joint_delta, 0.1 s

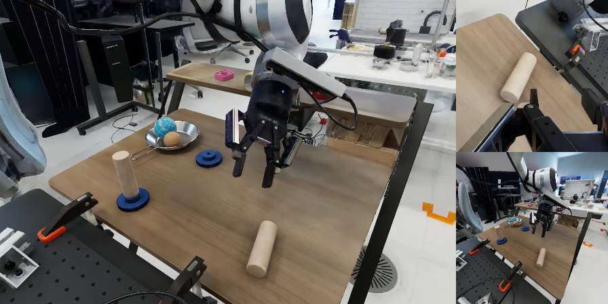R joints -19 62 25 -69 -34 72 -45, 506 -112 102, -78 -25 -57, -58 65 50, 49. Camera 185 -321 401, 65 53 -55, 61 -79 -4

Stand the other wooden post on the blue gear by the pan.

R520510464513510517638501
